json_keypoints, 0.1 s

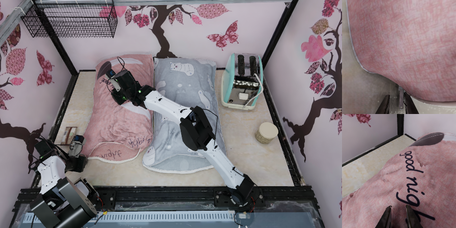R 444 226 164, 54 65 -53, 77 -64 0, 20. L 161 368 21, 43 -9 -90, -20 -98 1, 20. Camera -175 -39 869, 57 1 -82, -1 -100 -2
{"right": {"points": [378.5, 147.9, 227.7, 428.3, 239.2, 164.5, 459.2, 213.5, 164.5]}, "left": {"points": [109.1, 378.8, 128.3, 156.9, 347.9, 20.8, 164.8, 387.1, 20.5]}}

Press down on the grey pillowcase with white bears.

{"right": {"points": [379.0, 146.5, 246.9, 431.8, 240.9, 191.4, 462.5, 215.4, 191.5]}, "left": {"points": [101.9, 375.0, 141.9, 147.3, 341.2, 34.2, 155.3, 380.8, 32.7]}}
